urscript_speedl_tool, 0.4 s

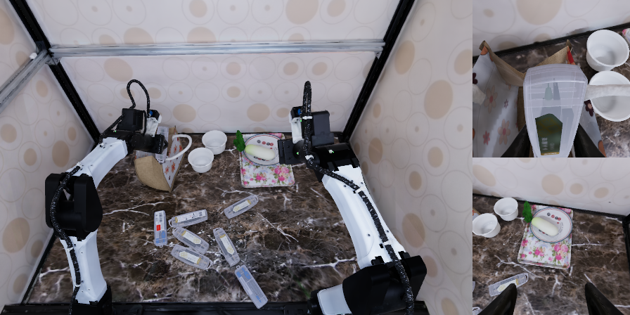R 162 580 532, -13 66 74, 98 -1 18, 71. L -290 729 689, 24 74 63, 96 -7 -28, 42. Camera 882, 0 76 65, 100 0 0

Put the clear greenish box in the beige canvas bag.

speedl(in_tool([0.000, 0.000, 0.000, 0.00, 0.00, 0.00]), a=5) # right
rq_move(61) # right
speedl(in_tool([0.018, 0.004, -0.040, -0.01, 0.01, 0.01]), a=5) # left
rq_move(94) # left
